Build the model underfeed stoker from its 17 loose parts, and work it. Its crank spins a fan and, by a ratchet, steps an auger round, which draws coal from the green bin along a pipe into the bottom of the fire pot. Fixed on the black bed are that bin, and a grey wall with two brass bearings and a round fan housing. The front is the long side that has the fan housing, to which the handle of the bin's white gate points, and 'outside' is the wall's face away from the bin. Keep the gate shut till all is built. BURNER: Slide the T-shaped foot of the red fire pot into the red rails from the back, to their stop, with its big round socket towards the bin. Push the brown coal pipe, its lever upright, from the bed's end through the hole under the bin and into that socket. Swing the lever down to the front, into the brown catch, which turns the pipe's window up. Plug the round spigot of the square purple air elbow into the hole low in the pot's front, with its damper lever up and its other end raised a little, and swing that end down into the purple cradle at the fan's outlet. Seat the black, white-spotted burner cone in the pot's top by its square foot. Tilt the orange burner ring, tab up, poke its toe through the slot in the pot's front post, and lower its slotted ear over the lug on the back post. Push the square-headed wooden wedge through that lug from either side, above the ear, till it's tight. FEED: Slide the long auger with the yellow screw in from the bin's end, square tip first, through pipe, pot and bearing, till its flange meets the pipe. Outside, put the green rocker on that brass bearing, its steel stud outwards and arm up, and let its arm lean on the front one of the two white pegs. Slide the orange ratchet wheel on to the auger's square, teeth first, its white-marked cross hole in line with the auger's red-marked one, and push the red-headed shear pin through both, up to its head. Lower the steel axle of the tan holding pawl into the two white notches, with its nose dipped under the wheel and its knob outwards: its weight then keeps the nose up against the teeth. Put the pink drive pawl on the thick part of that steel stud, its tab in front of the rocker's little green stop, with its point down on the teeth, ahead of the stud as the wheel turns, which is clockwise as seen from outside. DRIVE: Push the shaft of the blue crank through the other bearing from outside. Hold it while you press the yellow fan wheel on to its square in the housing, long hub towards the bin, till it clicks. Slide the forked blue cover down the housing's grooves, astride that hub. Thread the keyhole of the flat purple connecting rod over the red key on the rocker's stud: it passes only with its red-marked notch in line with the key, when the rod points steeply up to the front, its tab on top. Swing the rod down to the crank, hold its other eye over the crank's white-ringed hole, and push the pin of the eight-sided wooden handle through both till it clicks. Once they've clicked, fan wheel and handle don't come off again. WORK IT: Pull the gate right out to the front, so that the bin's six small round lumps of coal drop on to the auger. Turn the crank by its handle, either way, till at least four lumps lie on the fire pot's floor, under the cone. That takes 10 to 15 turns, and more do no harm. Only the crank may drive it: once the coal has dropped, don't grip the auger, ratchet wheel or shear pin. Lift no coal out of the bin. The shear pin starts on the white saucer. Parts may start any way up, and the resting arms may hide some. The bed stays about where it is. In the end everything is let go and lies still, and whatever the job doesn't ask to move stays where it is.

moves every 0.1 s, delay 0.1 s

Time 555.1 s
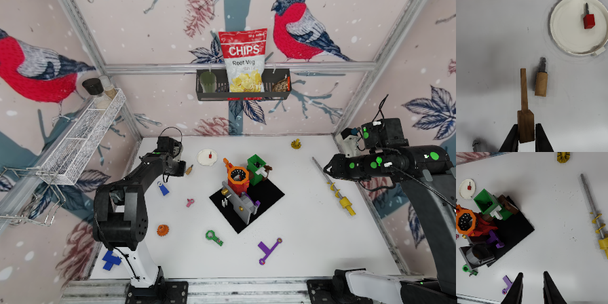C550 R579627339484585550598520498022 L445682377508589545598500482016

L534485480500521500490
L539478480502523500490
L544471481503525500490
L545470481504526500490
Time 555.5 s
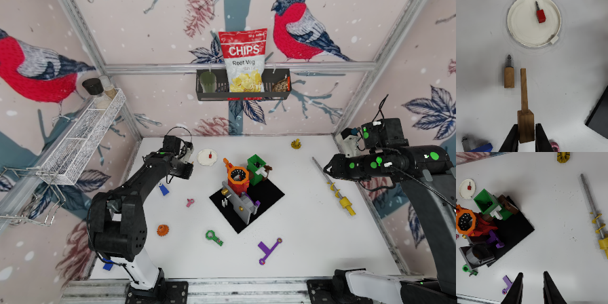C550 R579627339484585550598520498022 L456676370517589542593500462016

L543471482504525499490
L535476485504522499490
L533478485503521499490
L534478485503521499490
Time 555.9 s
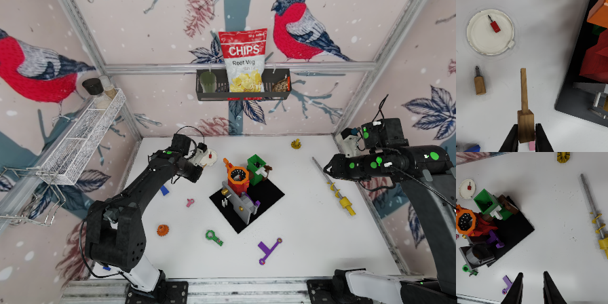C550 R579627339484585550598520498022 L469669362526589537581500442016

L533477486503520498490
L531483489502519498490
L527489492501516498490
L524495495500513498490
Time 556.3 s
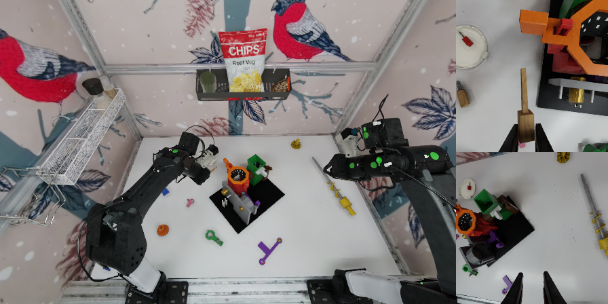C550 R579627339484585550598520498022 L478665357533589531569499428016

L521499498500511499490
L515502501500508499490
L513504505500506499490
L512504508500504499490
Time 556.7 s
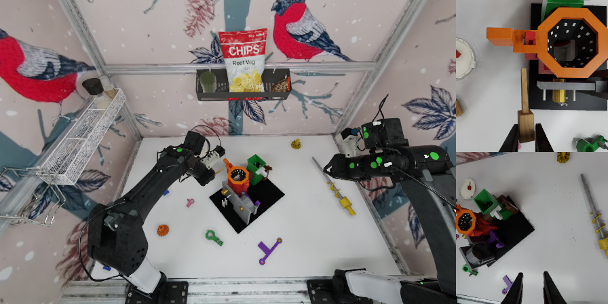C550 R579627339484585550598520498022 L483663354535589527563499422016

L513503510500503498490
L514502511500503498490
L511503509
L509505510500501498490
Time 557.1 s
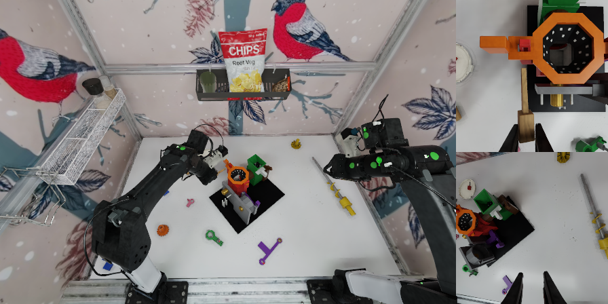C550 R579627339484585550598520498022 L485663355536590526561499421016

L508507510
L507506510
L507505510
L507503509
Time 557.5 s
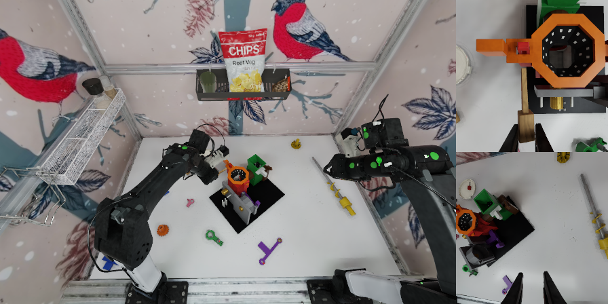C550 R579627339484585550598520498022 L486664356535590525561498421016

L506503509
L506503509
L506503509
L506503509
L506503509
L506502509
L504500507
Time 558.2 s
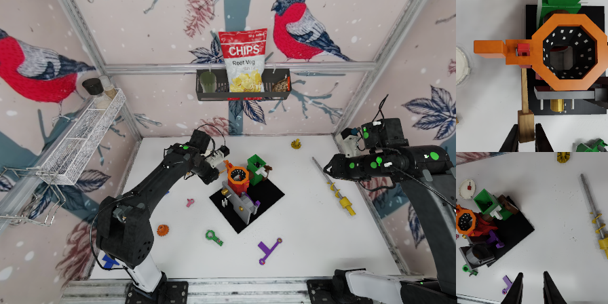C550 R579627339484585550598520498022 L486665356536590525561498421016

L503498505
L502497503
L502498503
L501498503
L501498503
L501498503
L502498503
L502498503
L501498503
L501498502
L501498502
L502498503501501497490
L502499503500502496490
L503499503499503494490
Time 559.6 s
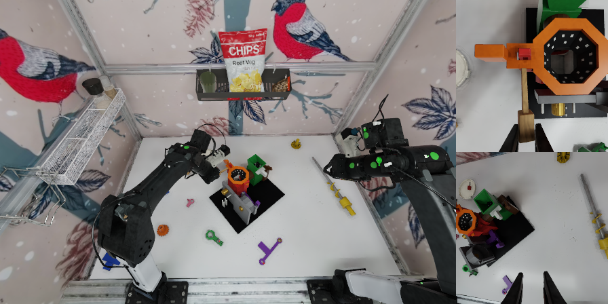C550 R579627339484585550598520498022 L487665357537589525560497420016

L504500502499504493490
L502499502499503494490
L503499502500503496490
L503499502501503497490
